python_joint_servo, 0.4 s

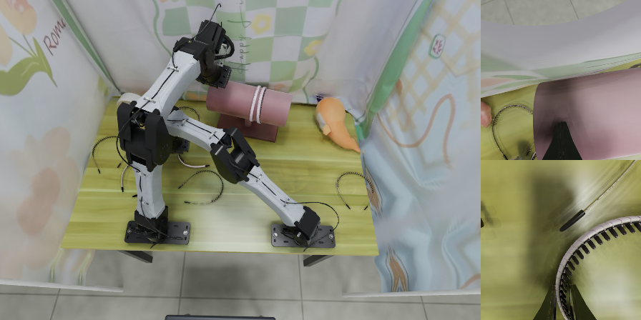R joints 57 153 141 -74 7 59, 301 201 14, 15 0 -99, -4 -100 0, 14. L joints -21 113 113 -59 -1 -1, 457 52 214, 47 -17 -87, -35 -94 -1, 0. Camera -185 -21 885, 46 0 -89, 2 -100 2
right.servo_j([1.002, 2.670, 2.462, -1.289, 0.128, 1.037])
right.gripper.move(0.014)
left.servo_j([-0.375, 1.980, 1.964, -1.035, -0.014, -0.011])
left.gripper.move(0.000)

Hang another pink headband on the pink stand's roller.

right.servo_j([0.999, 2.668, 2.445, -1.277, 0.140, 1.016])
right.gripper.move(0.012)
left.servo_j([-0.379, 2.013, 1.932, -1.054, -0.004, -0.007])
